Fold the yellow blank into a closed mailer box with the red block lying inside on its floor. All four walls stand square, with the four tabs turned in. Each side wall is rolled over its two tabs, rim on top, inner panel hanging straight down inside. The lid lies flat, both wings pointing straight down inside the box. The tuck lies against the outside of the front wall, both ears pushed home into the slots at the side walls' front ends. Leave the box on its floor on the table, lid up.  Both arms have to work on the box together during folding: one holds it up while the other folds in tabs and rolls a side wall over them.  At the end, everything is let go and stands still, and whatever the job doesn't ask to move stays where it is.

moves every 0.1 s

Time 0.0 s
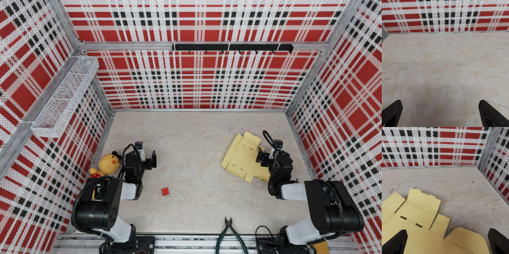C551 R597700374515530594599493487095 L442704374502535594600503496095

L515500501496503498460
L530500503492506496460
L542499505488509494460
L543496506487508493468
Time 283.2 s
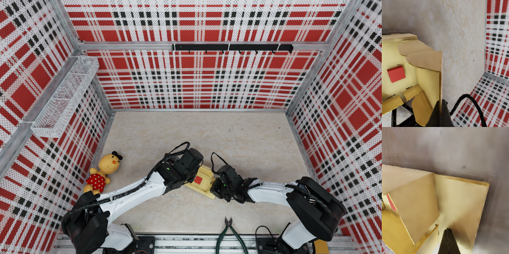C551 R524726330451584525576555464000 L505687349530573561534432564002

R504503498 L511498518476502510499
R504503498 L512500519479502509499
R503503498 L512501519480502508499
R503503498 L512505519483502506499
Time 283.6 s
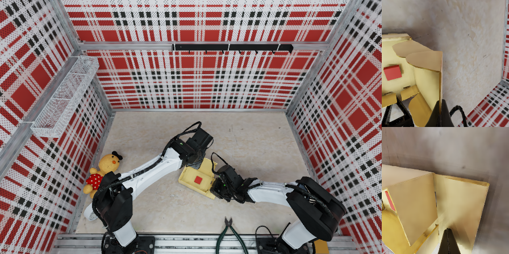C551 R524726330451584525576555464000 L510686358522586546540449576002

R503503498 L512508519485502505499
R503503498 L511511519487502504499
R503503498 L511514519487502504499
R503503498 L511518518489501503499
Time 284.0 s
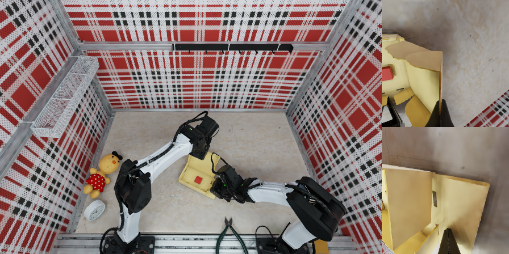C551 R524726330451584525576555464000 L514688366518591537542459580002

R503502498 L510521517491501502499
R503502498 L509524514492501502499
R503503498 L508526514492501502499
R502502498 L508530512493501502499
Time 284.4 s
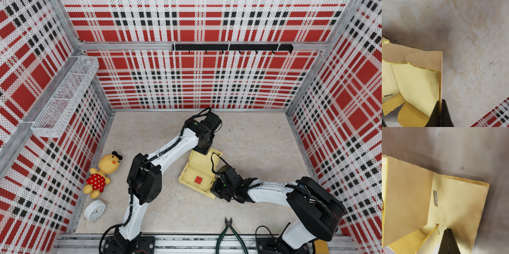C551 R525726330452584525576554464000 L517693373517592535543461582002

R502502498 L506532510494501501499
R502502498 L504527504494501501499
R502502498 L503528501494501501499
R502502498 L502529500494501502499
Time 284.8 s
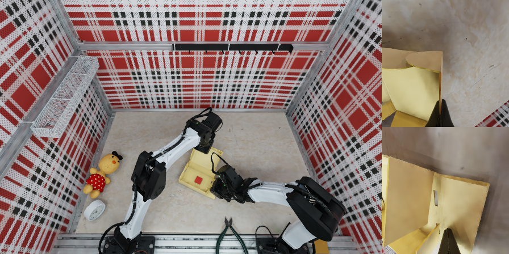C551 R525726330452584525576554464000 L519697377517592535543461581002

R502502498 L502529499494501502499
R502502498 L501529498493501502499
R502502498 L501528497493501502499
R502502498 L500529495493501502499
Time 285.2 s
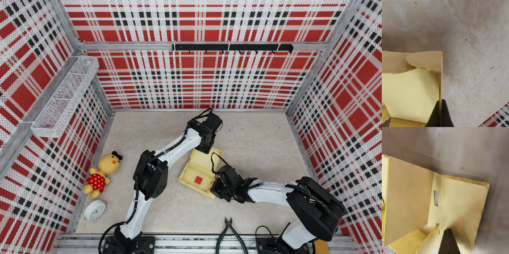C551 R525726330452584525576554464000 L520700378518592536543460581002

R502502498 L500529495493501502499
R502502498 L500530494493501502499
R502502498 L499530494493501502499
R502502498 L499528493492501502499
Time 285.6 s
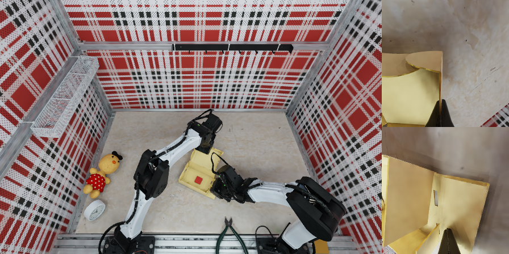C551 R525726330452584525576554464000 L520702379518591536542460581002

R502502498 L499525491492501502499
R502502498 L498523491492501503499
R502502498 L498522490492501503499
R502502498 L498522490492501503499
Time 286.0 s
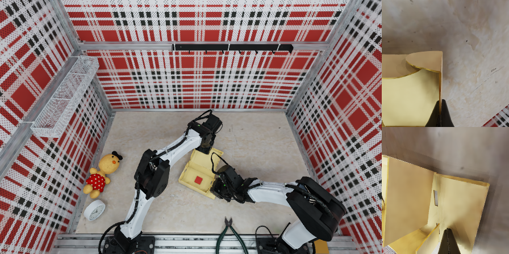C551 R525726330452584525576554464000 L520704380518592536542460581002

R502502498 L498520490492501502499
R502502498 L497515489493501502499
R502502498 L496509490494501502499
R502502498 L496504491496500502499
